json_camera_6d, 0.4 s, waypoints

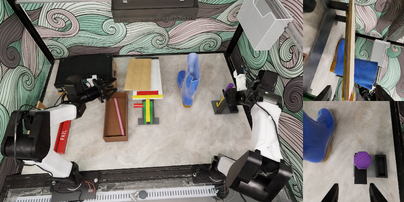R 347 -29 783, -9 -15 98, 100 -5 9, 42. L -178 -78 850, 77 -40 49, 6 -73 -69, 58. Camera 853, -1 -52 -85
{"right": {"position": [0.347, -0.029, 0.783], "rotation": [-0.033, -0.988, -0.150, 0.995, -0.046, 0.087], "gripper": 0.042}, "left": {"position": [-0.178, -0.078, 0.850], "rotation": [-0.631, -0.562, 0.535, 0.064, -0.725, -0.686], "gripper": 0.058}}

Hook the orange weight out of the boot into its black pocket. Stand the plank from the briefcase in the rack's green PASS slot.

{"right": {"position": [0.358, -0.041, 0.776], "rotation": [-0.043, -0.975, -0.219, 0.998, -0.052, 0.037], "gripper": 0.042}, "left": {"position": [-0.178, -0.078, 0.850], "rotation": [-0.632, -0.561, 0.535, 0.063, -0.725, -0.686], "gripper": 0.058}}
